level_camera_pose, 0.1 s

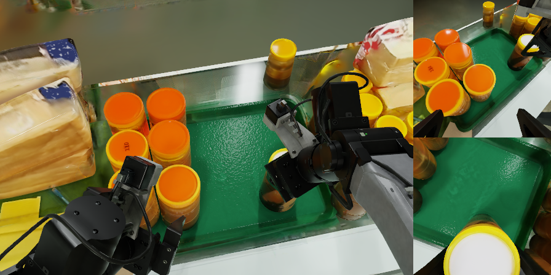R 144 606 312, -22 90 37, 85 -1 53, 69. L -80 519 203, 37 59 72, 89 0 -45, 92. Camera 728, 0 85 53, 100 0 0
R536652328478590537585499553069 L480630301537559572589500455092

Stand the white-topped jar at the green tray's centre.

R536649329478590538585499553053 L489631303543551575587499451092
